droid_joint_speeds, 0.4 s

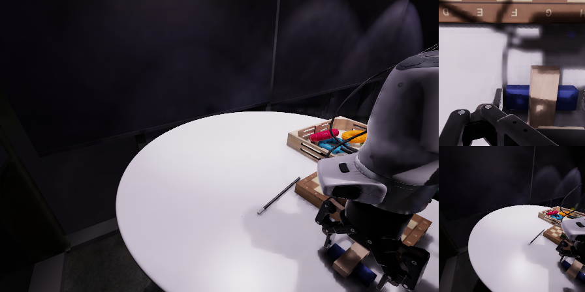R joints 32 6 3 -149 -5 155 -54, 354 257 8, -1 -1 -100, -99 -10 1, 88. Camera 257 557 387, 78 -38 -49, -46 -89 -4

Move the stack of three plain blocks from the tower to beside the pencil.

[0.00, -0.06, 0.01, 0.01, 0.02, -0.08, -0.01, 0.00]
